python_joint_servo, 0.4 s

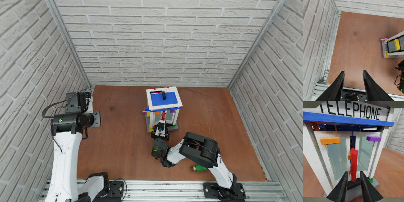R joints 65 127 52 77 76 -2, 324 1 124, 98 -20 0, -20 -98 1, 27. L joints 8 63 78 -72 0 0, 248 339 291, 56 8 -83, 14 -99 0, 41. Camera -121 68 897, 62 0 -78, 1 -100 1
right.servo_j([1.138, 2.222, 0.913, 1.337, 1.333, -0.036])
right.gripper.move(0.027)
left.servo_j([0.138, 1.095, 1.365, -1.255, -0.007, 0.001])
left.gripper.move(0.041)

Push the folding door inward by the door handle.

right.servo_j([1.138, 2.194, 0.914, 1.292, 1.333, 0.000])
right.gripper.move(0.000)
left.gripper.move(0.040)
